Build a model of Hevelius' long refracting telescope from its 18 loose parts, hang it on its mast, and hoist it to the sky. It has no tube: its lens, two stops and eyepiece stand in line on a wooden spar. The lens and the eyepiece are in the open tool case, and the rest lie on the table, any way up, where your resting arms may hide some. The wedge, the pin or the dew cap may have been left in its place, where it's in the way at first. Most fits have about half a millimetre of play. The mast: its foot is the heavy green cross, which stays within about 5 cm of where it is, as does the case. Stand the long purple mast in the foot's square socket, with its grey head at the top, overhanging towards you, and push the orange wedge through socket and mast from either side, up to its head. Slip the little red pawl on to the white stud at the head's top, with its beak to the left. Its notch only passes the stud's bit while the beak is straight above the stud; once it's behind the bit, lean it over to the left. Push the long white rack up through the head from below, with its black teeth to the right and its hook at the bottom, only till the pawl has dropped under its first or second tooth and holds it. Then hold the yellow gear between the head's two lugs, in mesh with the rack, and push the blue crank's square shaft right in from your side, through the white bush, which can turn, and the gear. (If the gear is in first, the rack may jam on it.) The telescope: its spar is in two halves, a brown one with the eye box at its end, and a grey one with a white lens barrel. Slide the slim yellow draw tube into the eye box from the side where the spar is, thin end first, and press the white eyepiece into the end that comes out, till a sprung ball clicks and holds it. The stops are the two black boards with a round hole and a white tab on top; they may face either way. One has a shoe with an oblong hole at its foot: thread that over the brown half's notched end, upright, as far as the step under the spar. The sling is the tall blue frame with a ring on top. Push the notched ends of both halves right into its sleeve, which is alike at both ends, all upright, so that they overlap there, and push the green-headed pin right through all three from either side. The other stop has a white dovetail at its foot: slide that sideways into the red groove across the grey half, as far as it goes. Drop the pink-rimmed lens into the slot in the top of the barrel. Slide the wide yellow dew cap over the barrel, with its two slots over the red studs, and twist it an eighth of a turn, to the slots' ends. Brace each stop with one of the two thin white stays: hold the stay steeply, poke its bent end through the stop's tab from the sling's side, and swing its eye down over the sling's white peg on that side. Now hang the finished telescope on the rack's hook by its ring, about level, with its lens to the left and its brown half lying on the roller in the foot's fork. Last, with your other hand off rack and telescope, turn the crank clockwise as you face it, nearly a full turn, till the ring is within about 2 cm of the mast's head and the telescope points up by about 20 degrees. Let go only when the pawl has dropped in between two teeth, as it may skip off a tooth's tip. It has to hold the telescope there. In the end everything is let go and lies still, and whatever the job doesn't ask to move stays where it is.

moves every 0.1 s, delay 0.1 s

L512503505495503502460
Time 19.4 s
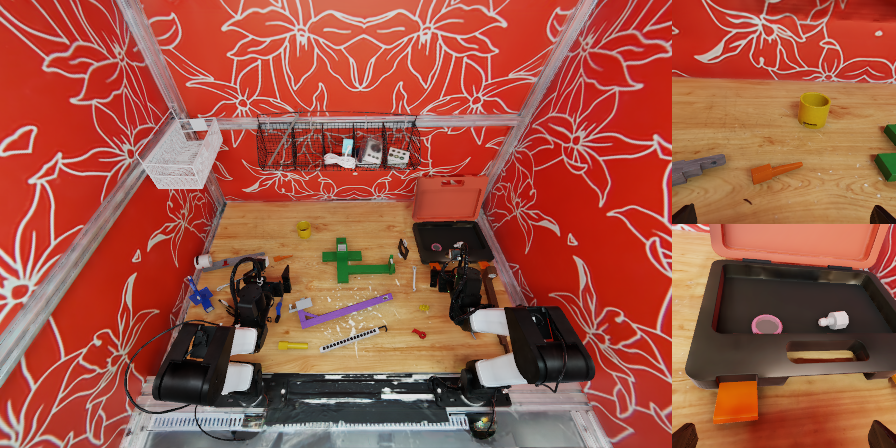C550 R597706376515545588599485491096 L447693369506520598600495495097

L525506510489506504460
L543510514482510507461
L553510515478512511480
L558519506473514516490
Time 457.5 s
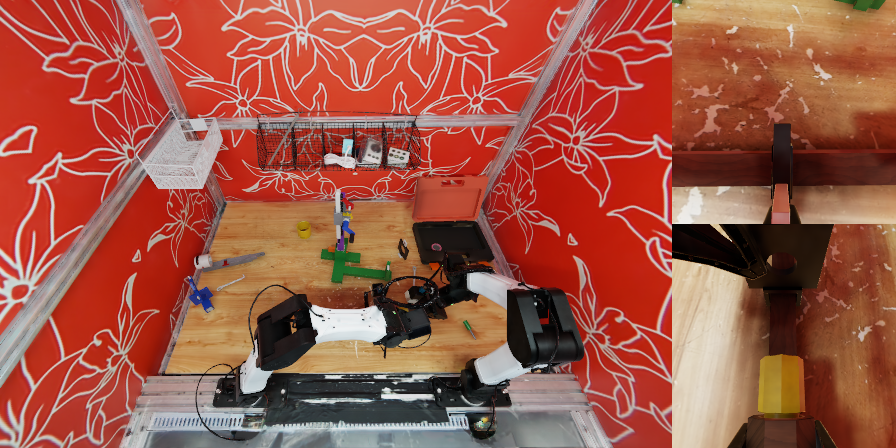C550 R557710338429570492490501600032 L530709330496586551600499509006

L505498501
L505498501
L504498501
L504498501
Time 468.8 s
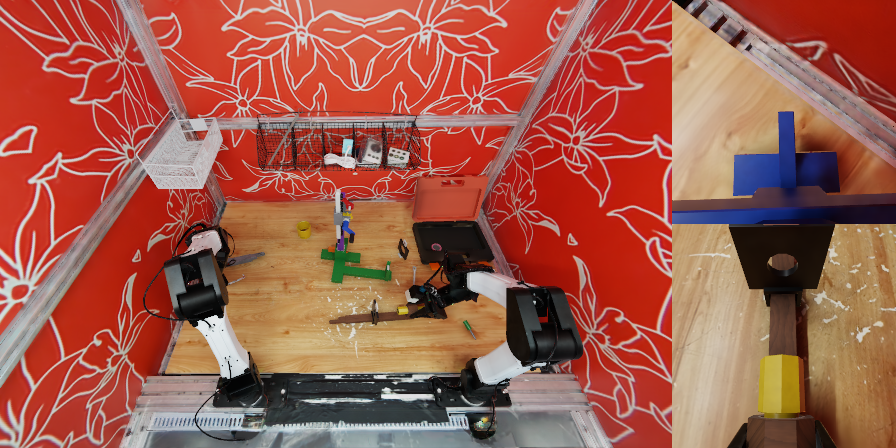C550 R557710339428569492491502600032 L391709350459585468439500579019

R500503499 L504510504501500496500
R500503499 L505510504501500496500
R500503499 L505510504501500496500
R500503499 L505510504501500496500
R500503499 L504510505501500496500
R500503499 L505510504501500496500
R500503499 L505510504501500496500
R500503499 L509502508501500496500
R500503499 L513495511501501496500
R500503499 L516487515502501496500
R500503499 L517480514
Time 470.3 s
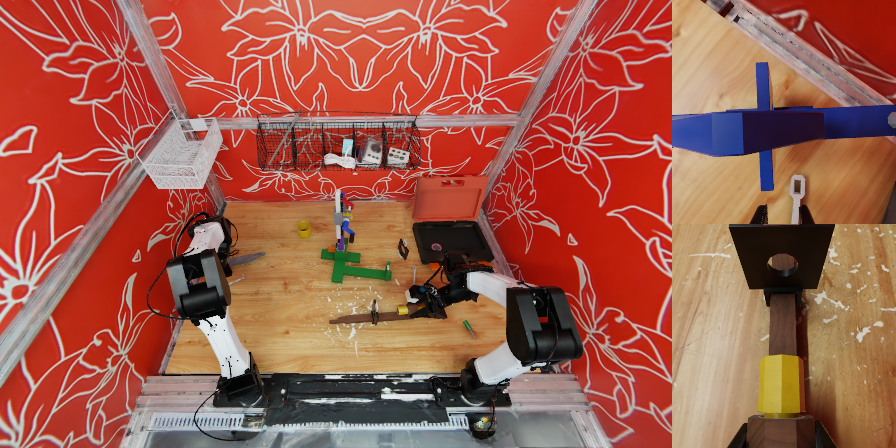C550 R557710339428569492491502600032 L397702357463589475440498580019

R500503499 L504493492494498501500
R500503499 L503495493495499502500
R500503499 L502495495495499502500
R500503499 L502495496495499502500
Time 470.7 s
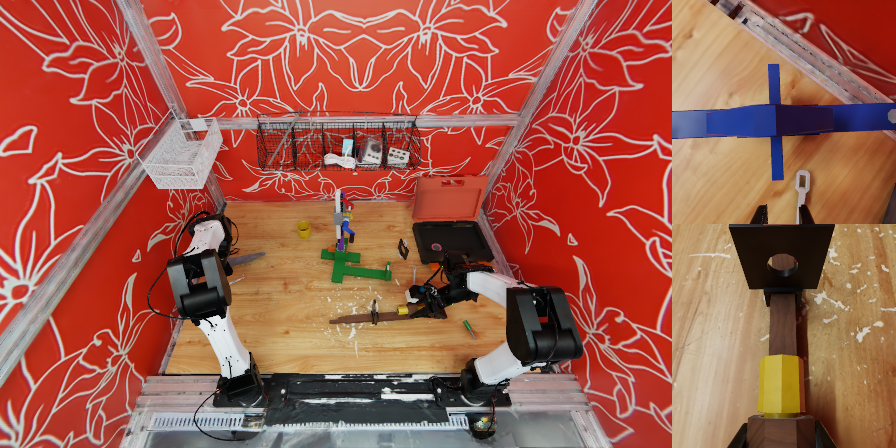C550 R557710339428569492491502600032 L397702356464589473439499580019

R500503499 L501495496496499502500
R500503499 L499496496497500502500
R500503499 L498497496498500502500
R500503499 L497498498
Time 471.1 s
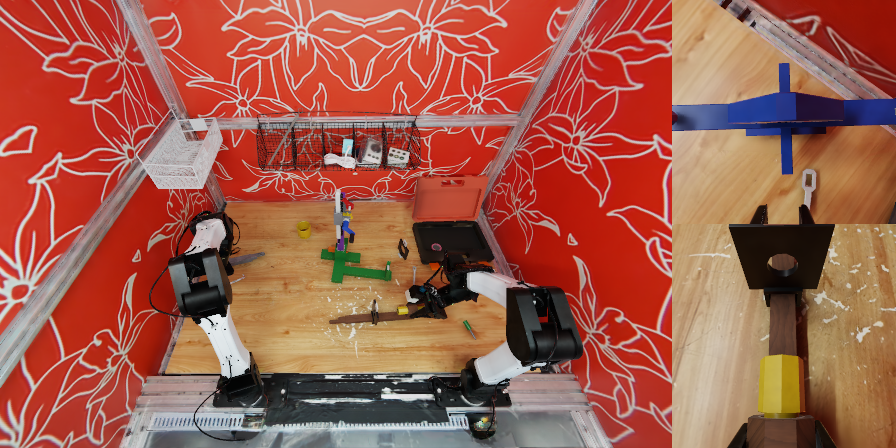C550 R557710339428569492491502600032 L398701355463588470439502579019

R500503499 L498499500
R500503499
R500503499
R500503499
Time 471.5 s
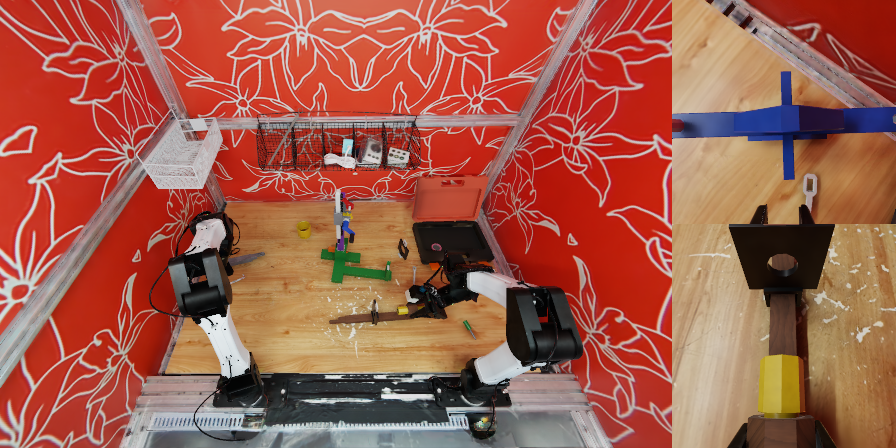C550 R557710339428569492491502600032 L398700355462587469439501579019

R500503499
R500503499 L511496497501507496507
R500503499 L521492494501514492507
R500503499 L530486487503525487505
R500503499 L534480484505534483500
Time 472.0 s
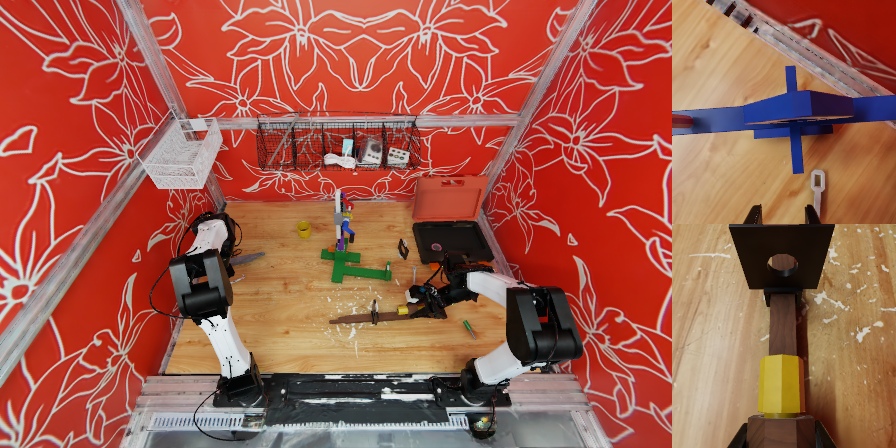C550 R557710339428569492491502600032 L402700353463588471447506585025

R500503499 L528477483508540483500
R500503499 L522479485508544484500
R500503499 L515484487508547488500
R500503499 L510487489508550491500
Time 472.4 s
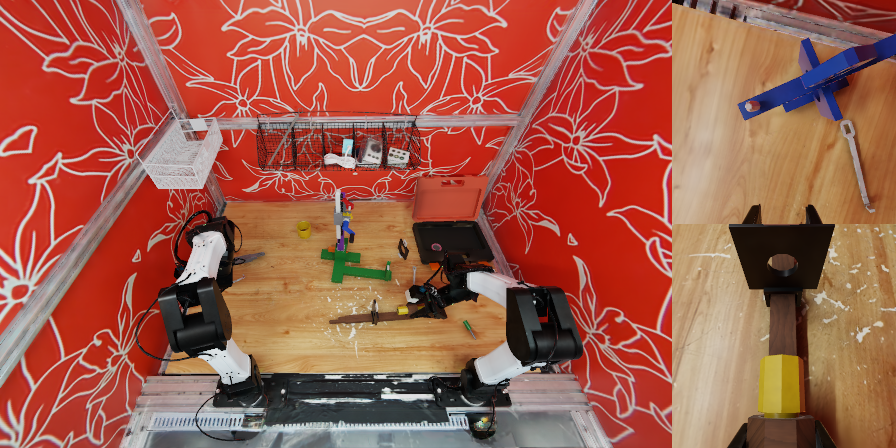C550 R557710339428569492491502600032 L409691346468594491484504599026

R500503499 L501488491509550496500
R500503499 L495487494510551500500
R500503499 L488487497510551505500
R500503499 L484487499510552509500
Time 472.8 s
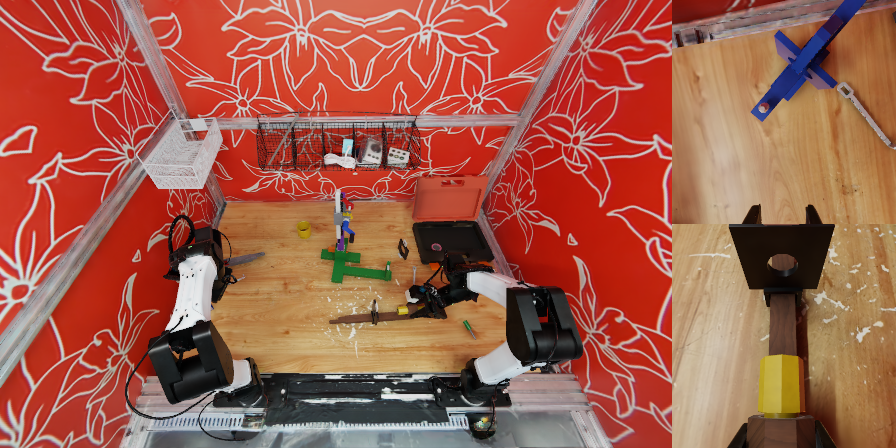C550 R557710339428569492491502600032 L408687338471595509528499596026

R500503499 L479488502510549512500
R500503499 L476488505509546514500
R500503499 L474494512509539514500
R500503499 L473499517509533513500
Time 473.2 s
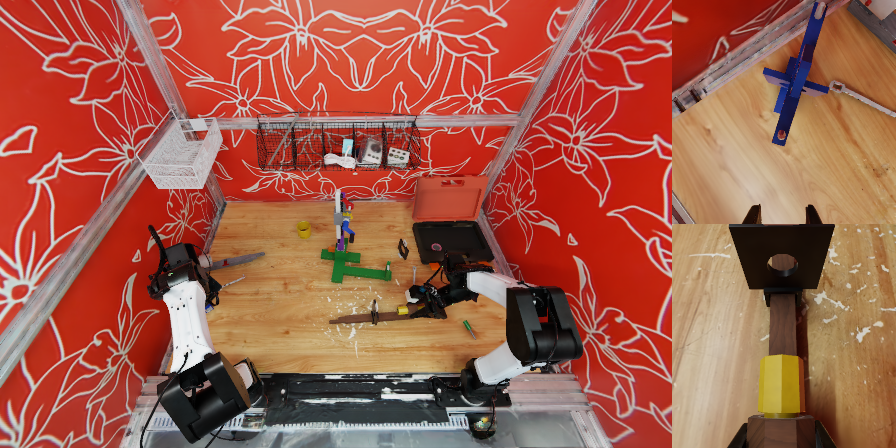C550 R557710339428569492491502600032 L400685334470592524562499579026

R500503499 L482500519508524510500
R500503499 L489496519508517507500
R500503499 L494494518508512505500
R500503499 L495495515508507504500
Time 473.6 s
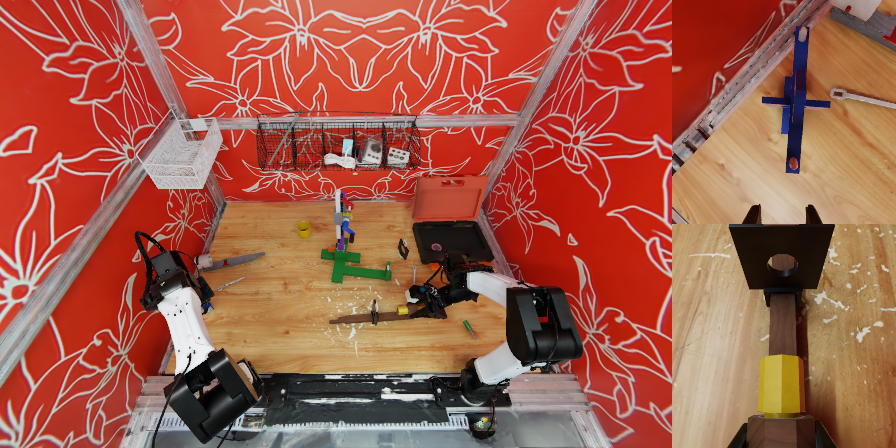C550 R557710339428569492491502600032 L397686335470591530574503567026

R500503499 L495495513508505503500
R500503499 L496495512508504503500
R500503499 L496495511507503502500
R500503499 L497495509506502502500
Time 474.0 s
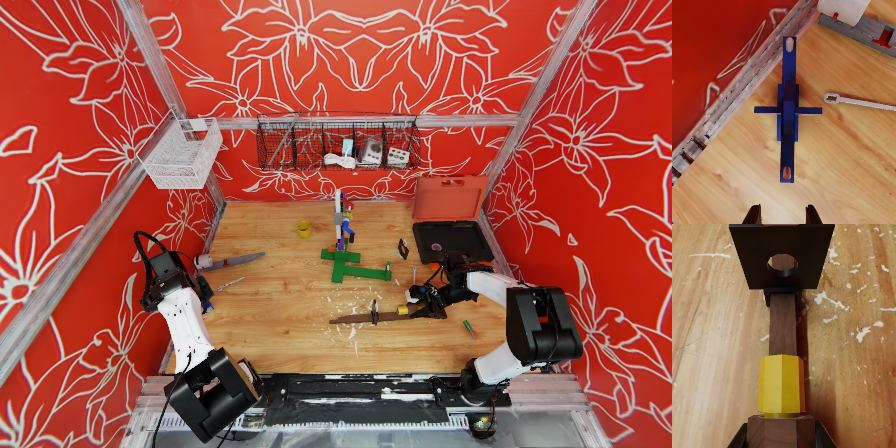C550 R557710339428569492491502600032 L396686337470589534577501564026

R500503499 L497495506504500502500
R500503499 L499497503
R500503499 L500498500
R500503499
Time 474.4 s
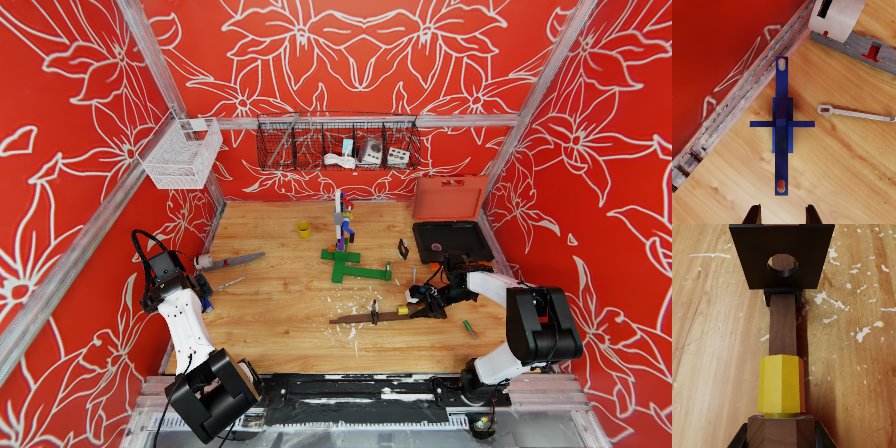C550 R557710339428569492491502600032 L396685338469587537577500564026

R500503499
R500503499
R500503499
R500503499
R500503499
R500503499
R500503499
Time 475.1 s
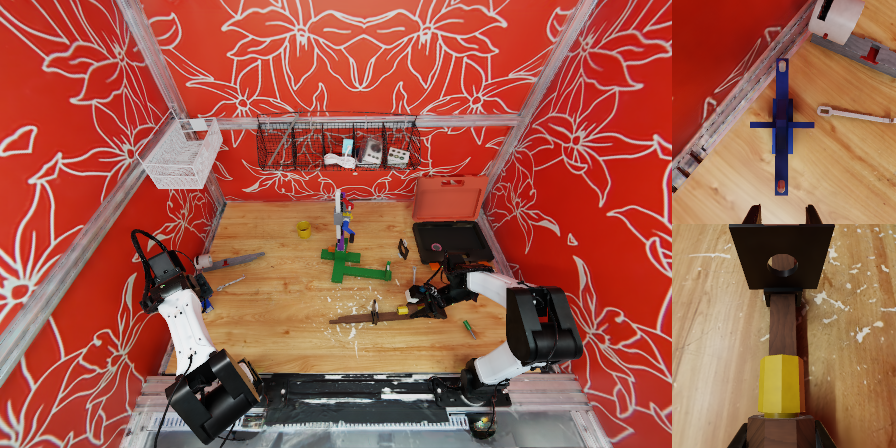C550 R557710339428569492491502600032 L396685338469587538577500564026

R500503499
R500503499 L511503502494505500494
R500503499 L522504504489510501494
R500503499 L529506507481516503500
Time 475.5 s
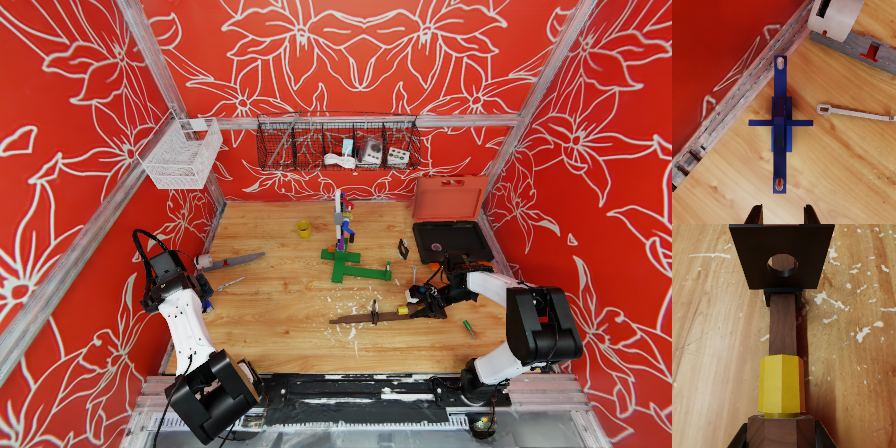C550 R557710339428569492491502600032 L399686339471589536579502561021

R500503499 L528505508475520505500
R500503499 L521502508471522507500
R500503499 L516502506469524508500
R500503499 L511503504468526508500
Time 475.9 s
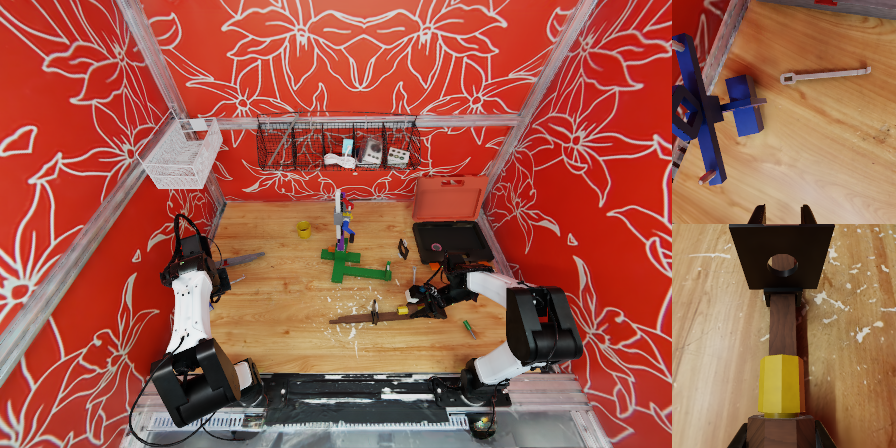C550 R557710339428569492491502600032 L409688344475595519591517538021

R500503499 L508504503468528508500
R500503499 L504503503468530507500
R500503499 L501502504467531507500
R500503499 L497501505467532506500
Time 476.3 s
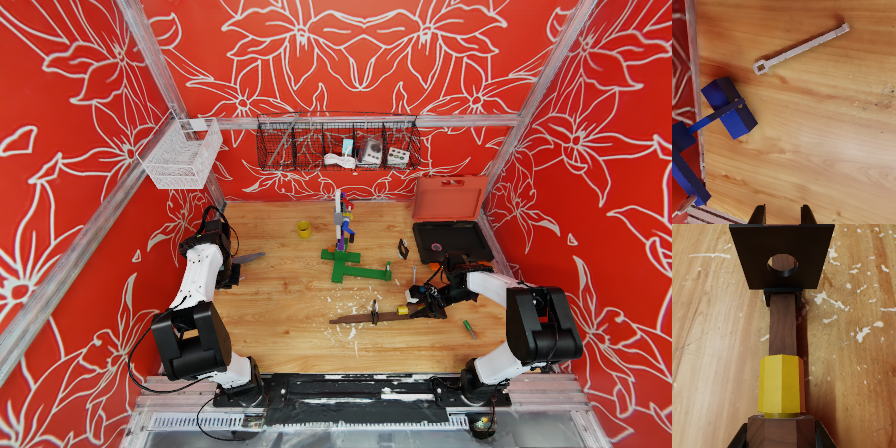C550 R557710339428569492491502600032 L412691348472596498596528504021

R500503499 L494502505466533505500
R500503499 L490502505466533504500
R500503499 L488501505465534504500
R500503499 L485501506465534503500
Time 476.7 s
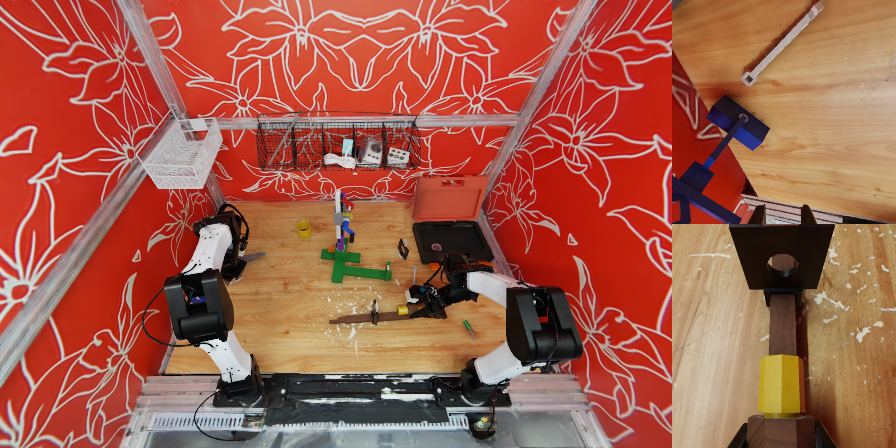C550 R557710339428568492491502600032 L410693354466592480591527468021

R500503499 L482501506465534502500
R500503499 L478501503467532502500
R500503499 L475501501468529501500
R500503499 L473503497472524501500
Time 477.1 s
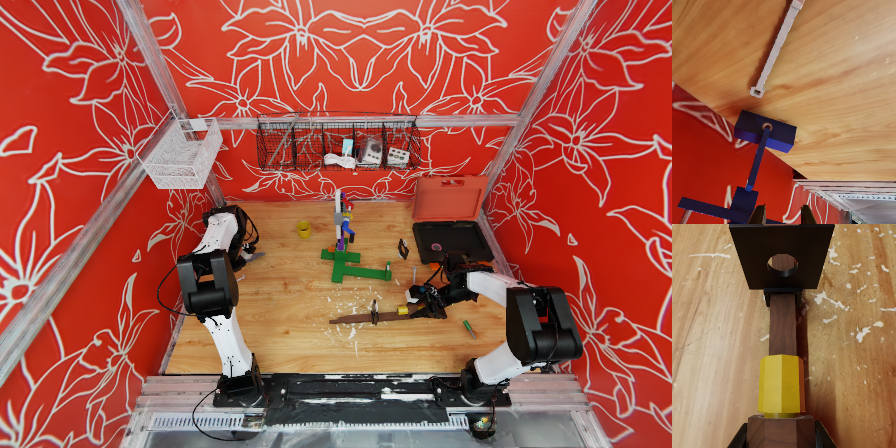C550 R557710339428568492491502600032 L405695358457584468576515437021

R500503499 L473506496476520501500
R500503499 L478504492482514500500
R500503499 L485501493487509500500
R500503499 L492499496491506500500
